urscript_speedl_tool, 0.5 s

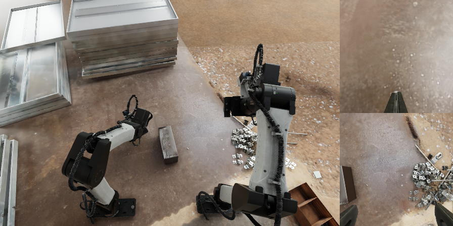R 250 538 388, -1 87 50, 100 0 1, 94. L -185 830 455, -22 85 47, 85 -7 53, 2. Camera 881, 0 82 57, 100 0 0

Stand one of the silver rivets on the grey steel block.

speedl(in_tool([0.000, 0.000, 0.000, 0.00, 0.00, 0.00]), a=5) # right
rq_move(0) # right
speedl(in_tool([-0.021, 0.071, -0.075, 0.09, -0.54, -0.34]), a=5) # left
rq_move(255) # left
